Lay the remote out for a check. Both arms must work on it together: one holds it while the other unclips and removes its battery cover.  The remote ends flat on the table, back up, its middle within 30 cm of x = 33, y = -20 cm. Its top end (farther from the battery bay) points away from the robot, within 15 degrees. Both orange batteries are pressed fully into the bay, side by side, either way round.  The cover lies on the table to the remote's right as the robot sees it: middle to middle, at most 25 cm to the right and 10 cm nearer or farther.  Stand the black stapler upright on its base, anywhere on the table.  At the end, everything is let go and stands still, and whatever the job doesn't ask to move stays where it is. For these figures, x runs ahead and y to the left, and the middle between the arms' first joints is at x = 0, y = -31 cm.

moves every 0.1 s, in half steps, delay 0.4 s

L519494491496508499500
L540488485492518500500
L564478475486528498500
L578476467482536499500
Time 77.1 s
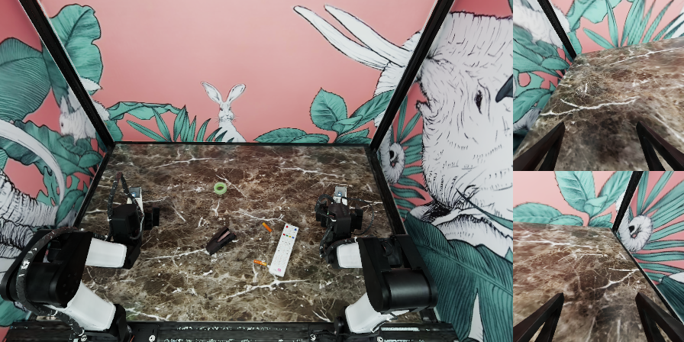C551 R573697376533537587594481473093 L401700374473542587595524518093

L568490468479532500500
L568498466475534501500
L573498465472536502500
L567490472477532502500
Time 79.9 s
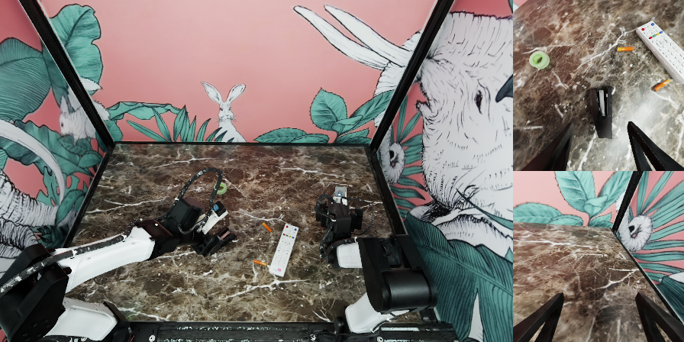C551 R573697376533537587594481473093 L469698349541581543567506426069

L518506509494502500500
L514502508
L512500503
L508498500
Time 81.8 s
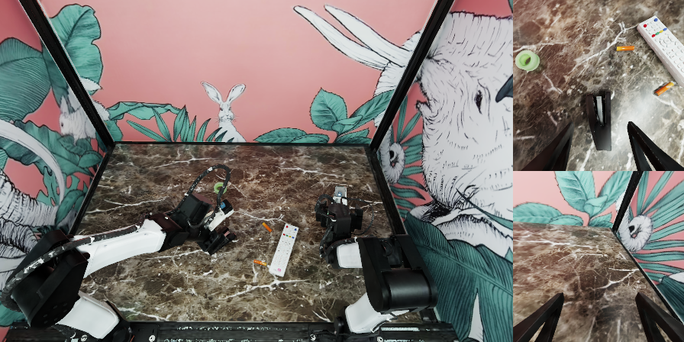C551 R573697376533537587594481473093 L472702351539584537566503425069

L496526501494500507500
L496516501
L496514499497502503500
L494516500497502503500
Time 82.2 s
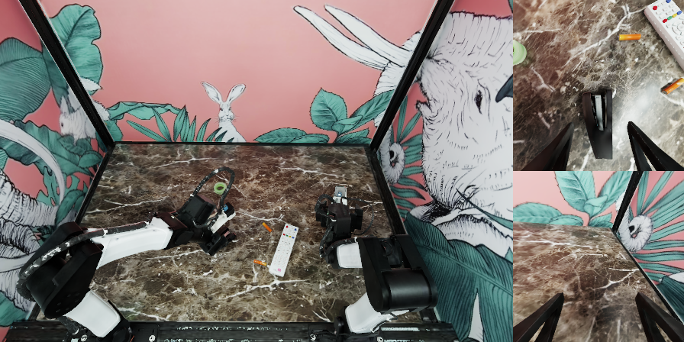C551 R573697376533537587594481473093 L472708351536588532565501424069

L496520501494502505500
L496522501494502505500
L495518503496502505500
L494512500
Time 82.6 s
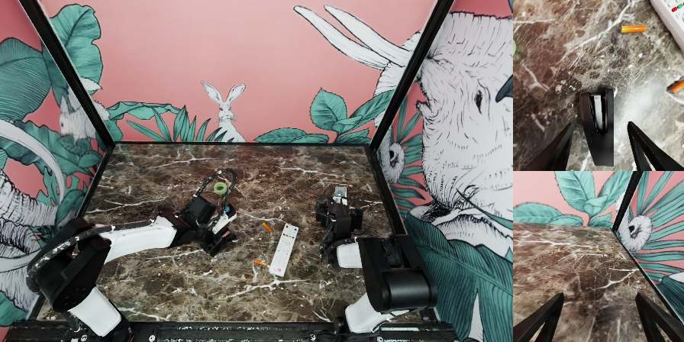C551 R573697376533537587594481473093 L472710350535589530565500424069

L491506502
L491504502
L493504502
L493504502
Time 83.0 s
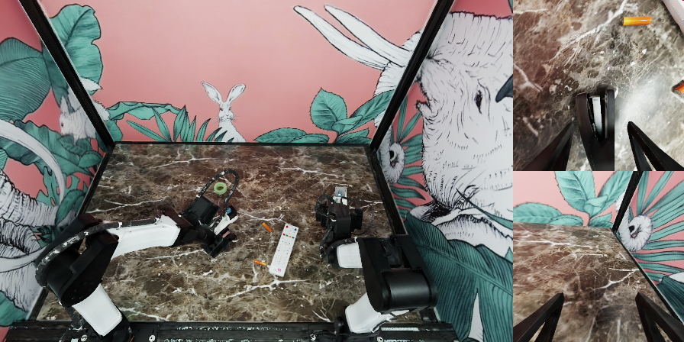C551 R573697376533537587594481473093 L473713350533590528565499424069

L493504502
L492504500
L494504500
L496502499
L496502499
L496502499
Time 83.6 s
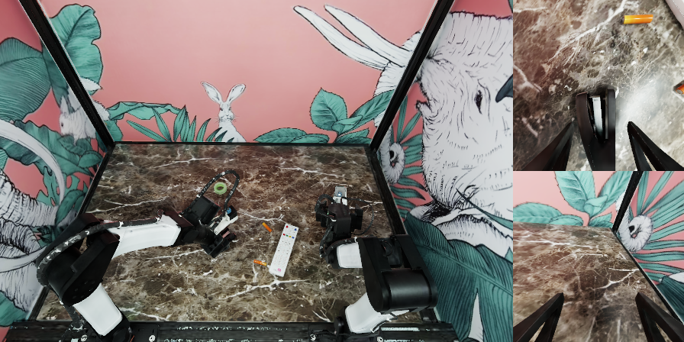C551 R573697376533537587594481473093 L472713351533590528565500424069

hold
hold
hold
L499502498500498500495
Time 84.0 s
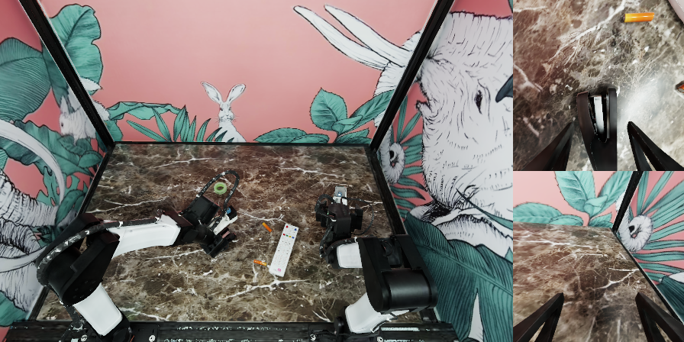C551 R573697376533537587594481473093 L472713351533590528564500423069

L499502498500498500495
L498502499500498500494
L499502498500498500494
L498502499500498500494
L499502498500498500494
L498502499500500500494
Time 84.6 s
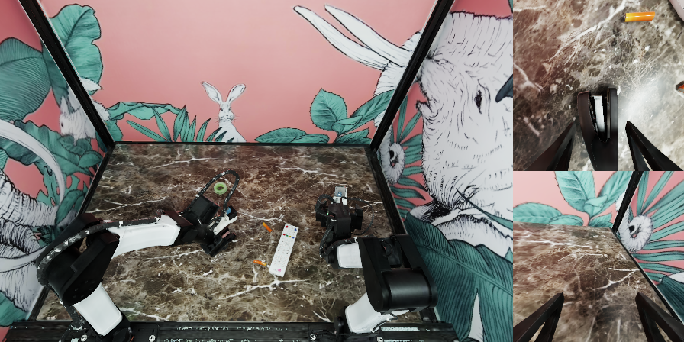C551 R573697376533537587594481473093 L472713351533590528564500423063

L498502499500500500494
L500500500500500500494
L500500500500500500494
L502500501500500500494
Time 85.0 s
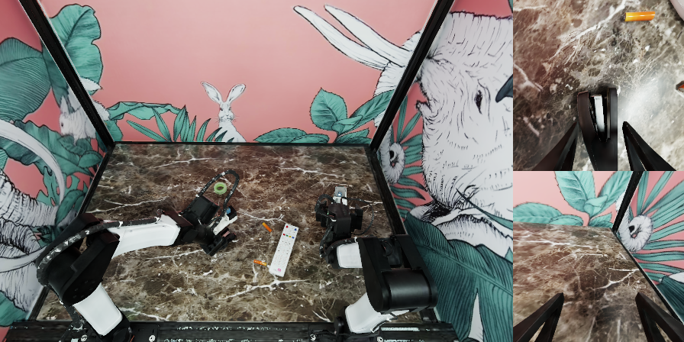C551 R573697376533537587594481473093 L472714350532591527564500423053

L502498501500500500494
L502500501500500500494
L502500501500500500495
L502498501500500500494
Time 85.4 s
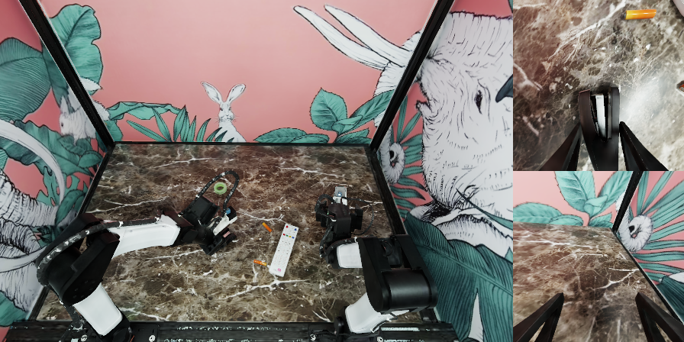C551 R573697376533537587594481473093 L472714350532591527564500424045

L502500501500500500494
L502500501500500500495
L502500501500500500494
L500498500500500500495
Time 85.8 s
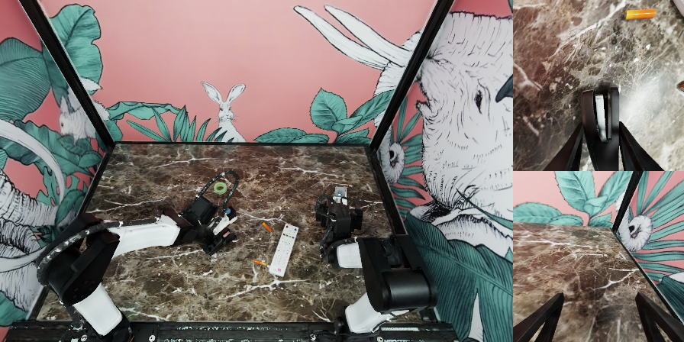C551 R573697376533537587594481473093 L472714350532591528564500424041

L500498500500500500495
L502492501502500499494
L502482501505500497495
L474474509511494505494
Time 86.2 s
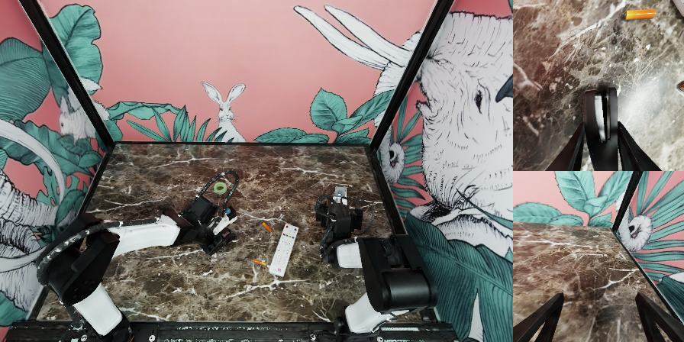C551 R573697376533537587594481473093 L472714350532591527565500424038

L444464519518488511507
L445464517516490509500
L431464523519488514500
L424470526520488518500
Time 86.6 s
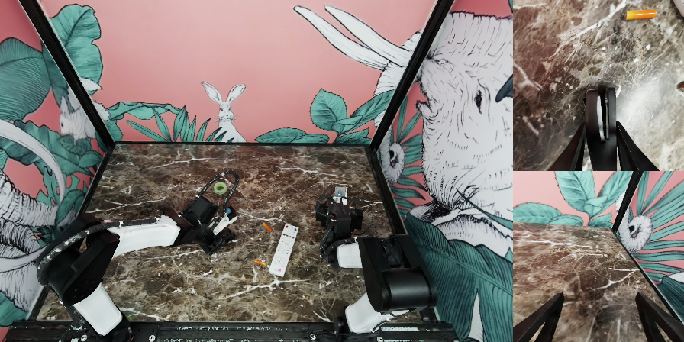C551 R573697376533537587594481473093 L471714350532591528565500424036

L409472526522486523500
L432474520518490518500
L429476523519490520500
L424478526520490523500
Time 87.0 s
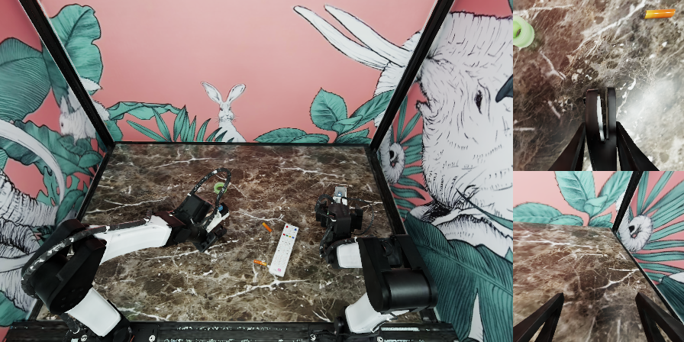C551 R573697376533537587594481473093 L462710353524590536570509429036

L411480526522488525500
L405480533525486528500
L408478538528488531500
L418480539529488529500
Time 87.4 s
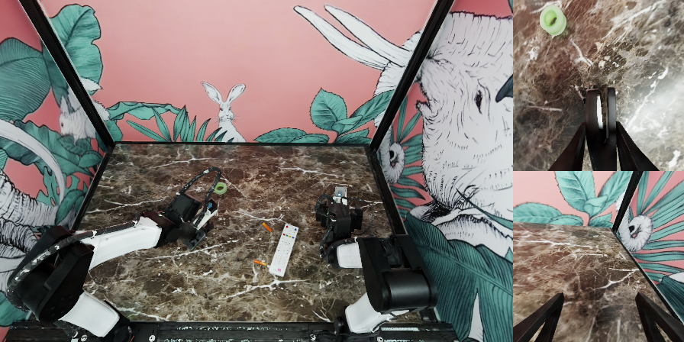C551 R573697376533537587594481473093 L451708356513589543573521435036

L415480540531488530500
L412478543532486532500
L417476542531488530500
L416476544533486530500
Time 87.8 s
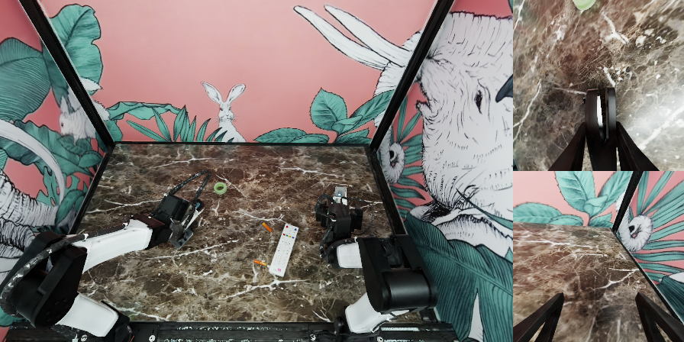C551 R573697376533537587594481473093 L437709358497587550574535443036

L421478542532488532500
L426480539530488532500
L436484535530490534500
L444484534529490536500
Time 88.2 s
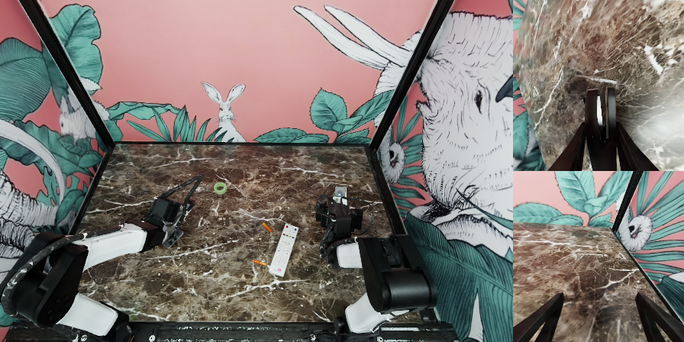C551 R573697376533537587594481473093 L425710362482580557572550452036

L454484528530492534500
L467482526532492539500
L478484519535494544500
L488486513533494545500
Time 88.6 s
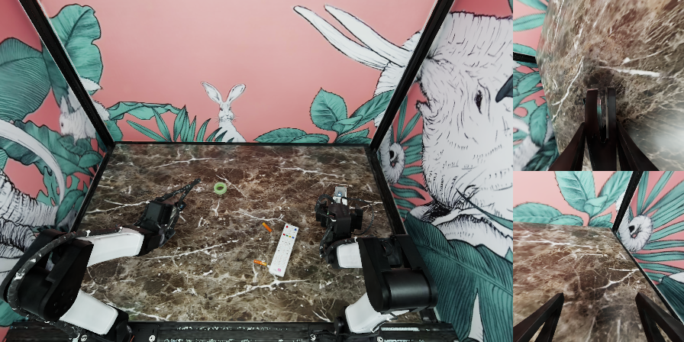C551 R573697376533537587594481473093 L416711364468571563565564460036

L494490507529496542500
L493492502523496534500
L494496500516498523500
L494502500511498514500
